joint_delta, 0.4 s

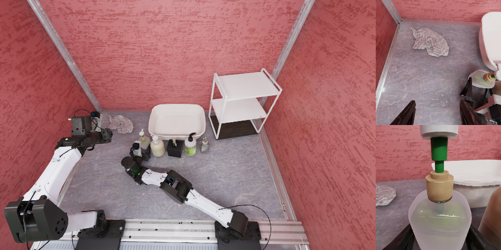R joints 63 176 140 31 73 5, 436 188 42, 98 -19 -2, -19 -98 0, 64. L joints 5 75 65 -34 1 0, 378 336 230, 71 5 -70, 8 -100 0, 56. Camera -110 -89 898, 64 1 -77, 1 -100 0

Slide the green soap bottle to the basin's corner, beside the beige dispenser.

R500500500500500500465 L500501500498500500500
